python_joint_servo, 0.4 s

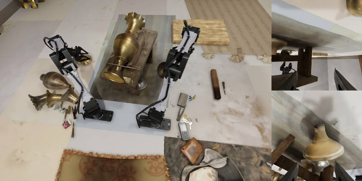R joints -19 132 127 -90 -20 36, 425 -272 139, 6 35 -94, -81 -53 -25, 61. L joints 41 139 128 -89 49 -76, 414 381 134, 41 -64 -65, 85 53 1, 62. Camera -247 -184 855, 48 16 -86, 17 -98 -8
right.servo_j([-0.329, 2.296, 2.219, -1.564, -0.345, 0.631])
right.gripper.move(0.061)
left.servo_j([0.708, 2.425, 2.232, -1.559, 0.858, -1.329])
left.gripper.move(0.062)

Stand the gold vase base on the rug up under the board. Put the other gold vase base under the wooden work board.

right.servo_j([-0.287, 2.453, 2.340, -1.565, -0.215, 0.513])
right.gripper.move(0.062)
left.servo_j([0.786, 2.580, 2.451, -1.503, 0.883, -1.509])
